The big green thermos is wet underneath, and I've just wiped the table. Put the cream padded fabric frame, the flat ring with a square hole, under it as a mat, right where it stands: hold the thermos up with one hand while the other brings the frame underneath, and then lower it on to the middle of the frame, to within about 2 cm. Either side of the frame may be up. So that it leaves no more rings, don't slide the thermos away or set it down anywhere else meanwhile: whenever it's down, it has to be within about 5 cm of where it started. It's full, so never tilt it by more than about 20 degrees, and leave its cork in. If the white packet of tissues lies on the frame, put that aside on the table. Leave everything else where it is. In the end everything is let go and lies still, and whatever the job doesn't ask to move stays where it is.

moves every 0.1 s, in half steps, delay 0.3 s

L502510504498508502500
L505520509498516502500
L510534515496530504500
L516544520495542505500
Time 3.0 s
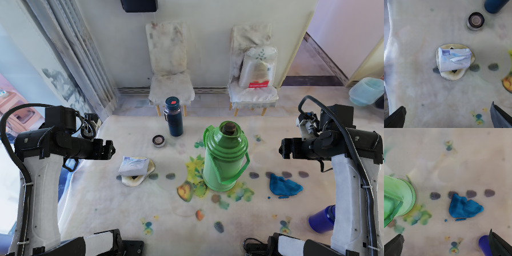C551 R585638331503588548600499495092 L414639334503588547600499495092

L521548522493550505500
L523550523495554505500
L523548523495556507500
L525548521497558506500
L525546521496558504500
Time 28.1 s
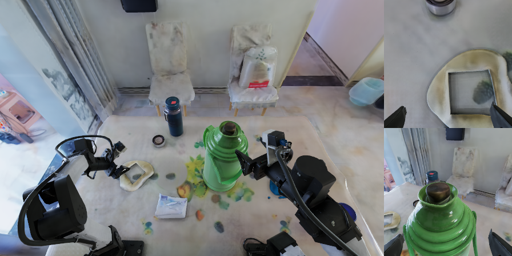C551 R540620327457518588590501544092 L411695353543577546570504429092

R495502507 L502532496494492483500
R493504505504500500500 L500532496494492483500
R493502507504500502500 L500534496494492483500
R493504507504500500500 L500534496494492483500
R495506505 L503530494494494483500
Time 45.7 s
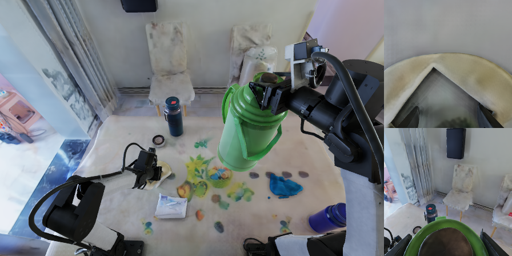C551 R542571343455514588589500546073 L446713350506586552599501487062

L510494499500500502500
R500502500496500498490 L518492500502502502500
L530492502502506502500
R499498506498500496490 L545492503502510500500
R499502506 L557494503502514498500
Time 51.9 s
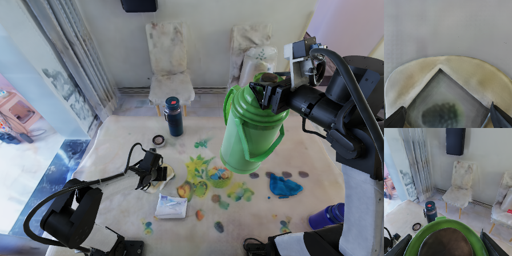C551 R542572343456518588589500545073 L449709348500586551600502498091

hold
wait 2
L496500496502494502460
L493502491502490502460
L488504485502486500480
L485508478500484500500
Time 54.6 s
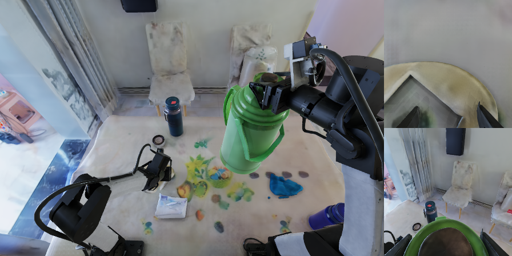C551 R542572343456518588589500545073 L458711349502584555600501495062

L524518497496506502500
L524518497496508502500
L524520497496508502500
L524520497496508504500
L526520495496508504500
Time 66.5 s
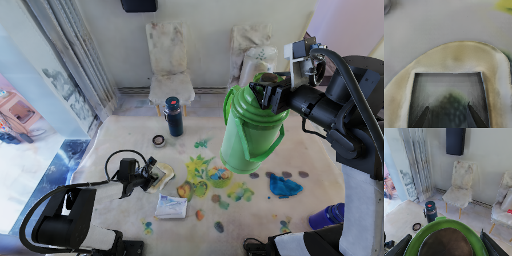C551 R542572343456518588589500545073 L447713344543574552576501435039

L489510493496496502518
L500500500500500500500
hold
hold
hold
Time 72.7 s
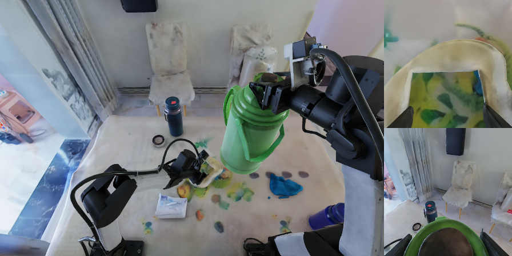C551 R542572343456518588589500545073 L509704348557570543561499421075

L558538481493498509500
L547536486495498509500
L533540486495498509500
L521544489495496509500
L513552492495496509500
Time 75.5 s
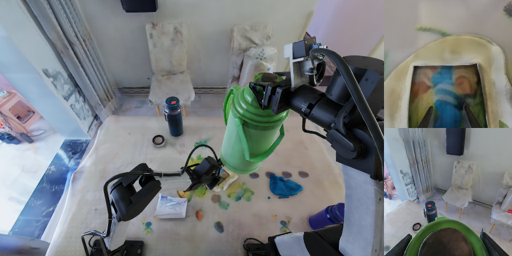C551 R542572343456518588589500545073 L525712343552576539560500420031

L419468510502508496500
L422464503502508496523
L421458499502508498523
L417448500502508498512
L443454499504508496500
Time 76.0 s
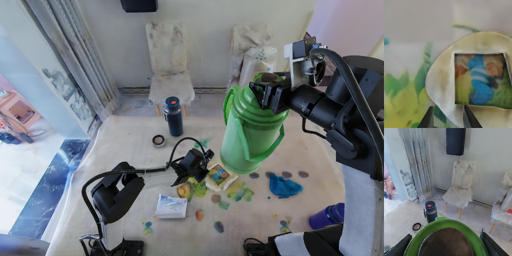C551 R542572343456518588589500545073 L509706349553574542563499422042

L432448500504508496525
L409442497500510498525
L403438499502508496525
L422434501507508493514
L458460489505512493507
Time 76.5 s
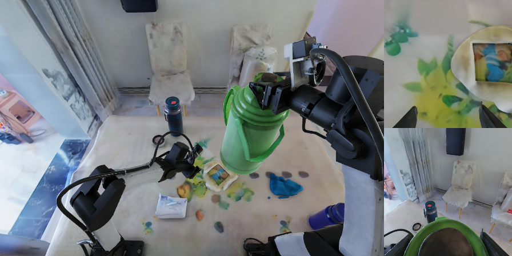C551 R542572343456518588589500545073 L494698351552576540563499422078

L480486482502512496500
L492498481500510498500
L492500481498506498500
L490498483
L490496485
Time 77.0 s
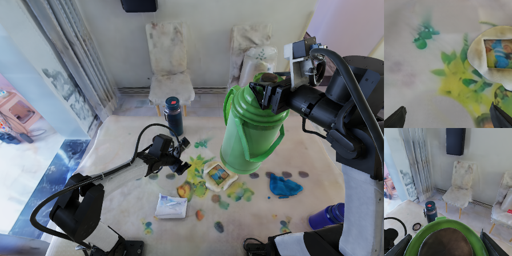C551 R542572343456518588589500545073 L486690354554573542561500421092

L493496489
L495496493
L498498496
hold
hold
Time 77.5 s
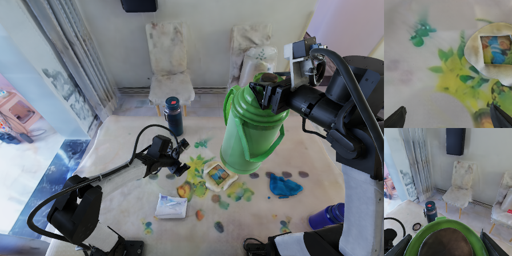C551 R542572343456518588589500545073 L485690352555573540560499420092

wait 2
R490524501
R480546504
R470572503
R470588500494502499490
R474586499494504501490
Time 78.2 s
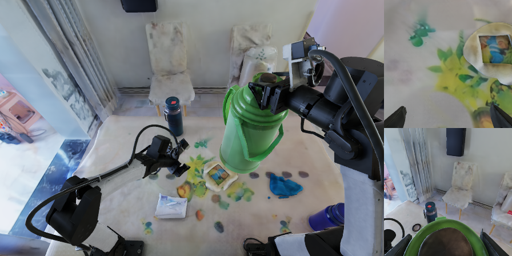C551 R540573344455515588589499546073 L484689352556573540560498420092

R478580501496506500490
R482572500500508502490
R482570498502510502490
R493546495500510502490
R497548494500510500490
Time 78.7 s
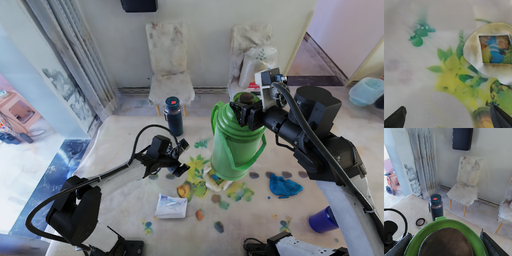C551 R530592345452519585587499549073 L484689352556573540560498420092

R498552496502510502490
R497544494504508502490
R501550494502508502490
R505552493500508502490
R509530493502508502490
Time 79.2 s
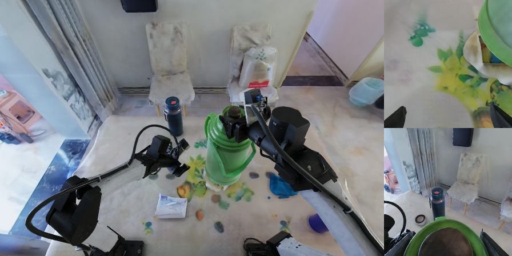C551 R525606346453519586587498549073 L484689352556573540560498420092

R513526492502506502490
R513518492506506503490
R513516490507506505490
R513512492504506504490
R513512492502506502490
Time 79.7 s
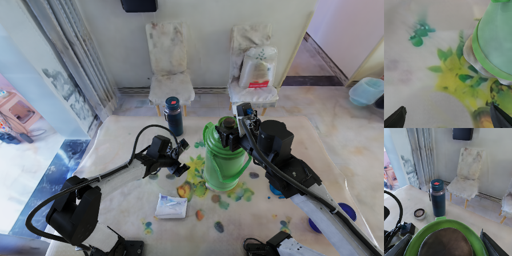C551 R524617346453520586588498548073 L484689352556573540560498420092

R511506493502504502490
R511502493504504504490
R511508493504504504490
R509514495
R510520497
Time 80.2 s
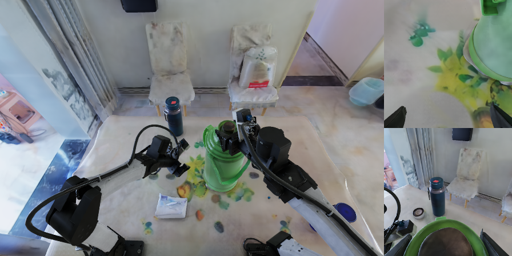C551 R525621346454519586588498548073 L484689352556573540560498420092

R508522499
R508522499496504498490
R506522501494504499490
R506520501494504499490
R506520501494504499490
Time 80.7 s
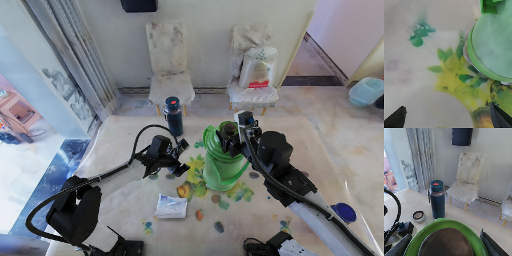C551 R525620345453515587588498547073 L484689352556573540560498420092

R506520501494504499490
R506520501494504499490
R504520502496504498490
R502520502496502496490
R500520502496500496490
R496518502496500496490
R496518502496500496490
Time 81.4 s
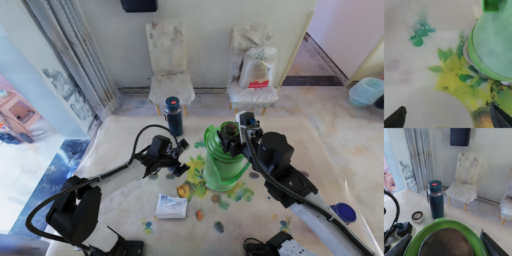C551 R526620345455515588589499546073 L484690352555573540560498420092

R496518502496500496490
R496518502496500496490
R496516502
R496516502
R496516502
R496516502
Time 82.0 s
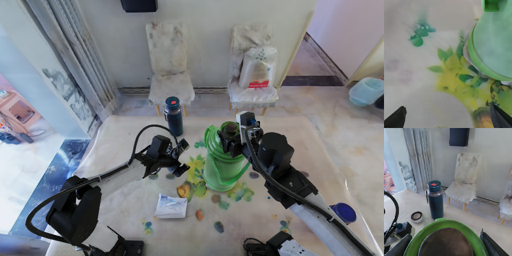C551 R526620345455515588589499545073 L484690352555573540560498420092

R496516502
R496514502
R496514502
R498514502
R498514502
R498514502
R498514502
R498512502
R498512502
R498512502
R498512502
R498512502
R498512502
R498512502
R498510502
R498510502
R498510502
R500510502
R500508502
R500508502
R500506500
R500506500
R500506500
R500506500498498498520
R500506500498498498520
R500502500500498500517
R500490500
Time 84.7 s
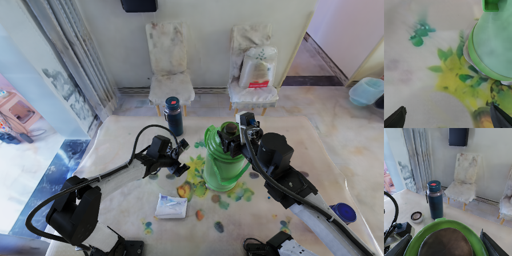C551 R526621345456515588589499545074 L484690352555573540560498420092

R500490500
R500490500
R510488479
R519484457
R534466432
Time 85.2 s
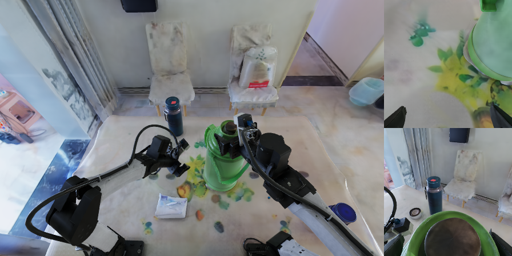C551 R526623345456517588589497546092 L484690352555573540560498420092

R541442421
R545408416509502505500
R545374416515502508500
R533368442523502511500
R532376450525504511500
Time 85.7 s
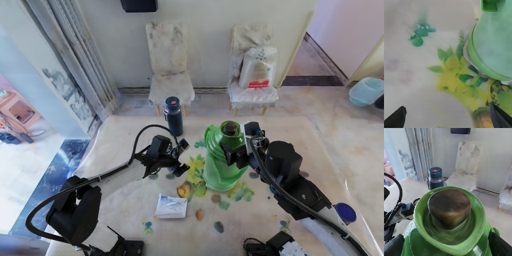C551 R532626334456528585589499547092 L484690352555573540560498420092

R531398454519504508500
R526410465519504508500
R523420475521506508500
R520434482519506508500
R518438484517506506500
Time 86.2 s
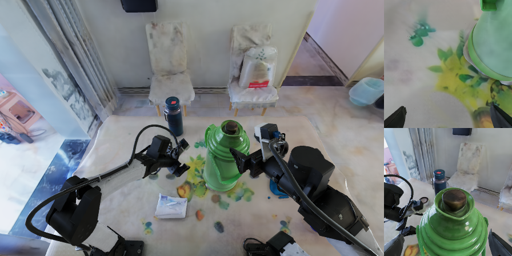C551 R535613324454524585588500548092 L484690352555573540560498420092

R520438486517506506500
R520436486519506506500
R519448488517506506500
R513470494510504503500
R506484497506502499500
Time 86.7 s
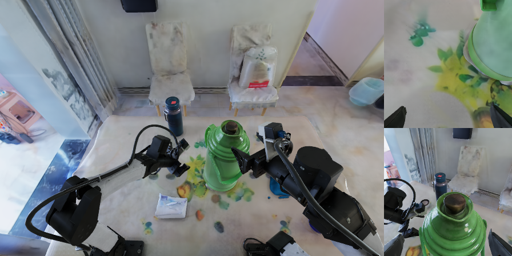C551 R536609323453520586588500548092 L484690352555573540560498420092

R502494502
hold
hold
hold
hold
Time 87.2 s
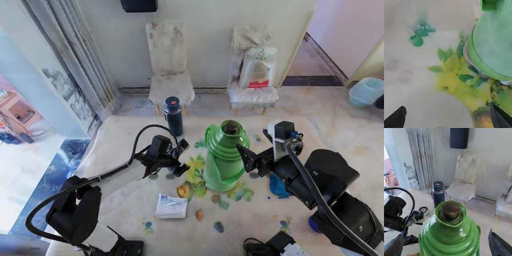C551 R538605322455515588589499546092 L484690352555573540560498420092

hold
hold
hold
hold
hold
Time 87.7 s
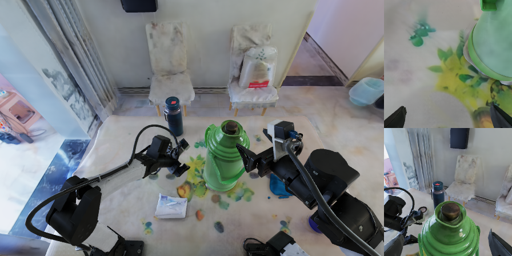C551 R538605322455515588589498546092 L484690352555573540560498420092

hold
hold
hold
hold
hold
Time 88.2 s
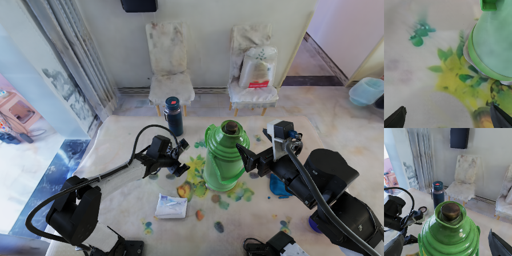C551 R538605322455516588589498546092 L484690352555573540560498420092

hold
hold
hold
hold
hold
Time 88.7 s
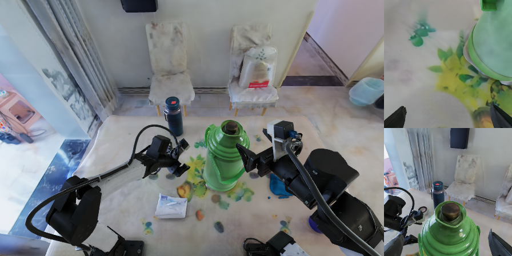C551 R538605322455516588589498546092 L484690352555573540560498420092

done
